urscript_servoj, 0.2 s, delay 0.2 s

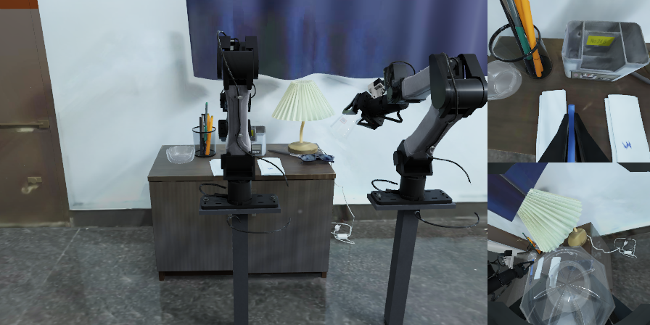R joints 0 49 25 -6 -28 28, 288 -142 349, 76 48 -44, 14 -77 -62, 60. L joints -1 73 31 -5 -3 -3, 329 238 256, 68 5 -73, 6 -100 -1, 9. Camera -1026 257 691, 94 -4 -35, -4 -100 -1
servoj([0.0081, 0.8583, 0.4428, -0.0971, -0.4910, 0.4860]) # right
rq_move(90) # right
servoj([-0.0190, 1.2735, 0.5362, -0.0786, -0.0583, -0.0587]) # left
rq_move(231) # left

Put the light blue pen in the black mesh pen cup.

servoj([0.2250, 0.8984, 0.3674, 0.2295, -0.3724, 0.9597]) # right
rq_move(121) # right
servoj([0.1092, 1.1861, 0.4494, 0.2914, -0.0122, 0.0394]) # left
rq_move(250) # left
